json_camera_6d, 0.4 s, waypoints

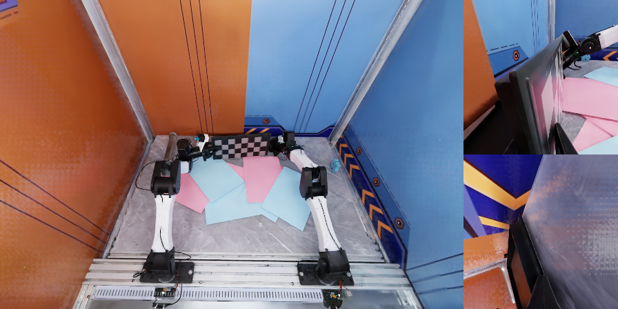R 206 -58 1190, -63 -15 76, 34 83 45, 0. L -81 -41 1044, 94 -27 22, 34 73 -59, 28. Camera 873, 0 -65 -76
{"right": {"position": [0.206, -0.058, 1.190], "rotation": [0.700, -0.541, 0.466, 0.341, 0.826, 0.448], "gripper": 0.000}, "left": {"position": [-0.081, -0.041, 1.044], "rotation": [0.004, -0.625, -0.781, 0.343, 0.734, -0.586], "gripper": 0.028}}

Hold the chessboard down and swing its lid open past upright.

{"right": {"position": [0.207, -0.053, 1.194], "rotation": [0.702, -0.530, 0.476, 0.336, 0.836, 0.435], "gripper": 0.000}, "left": {"position": [-0.072, -0.004, 1.025], "rotation": [0.202, -0.341, -0.918, 0.191, 0.933, -0.304], "gripper": 0.026}}
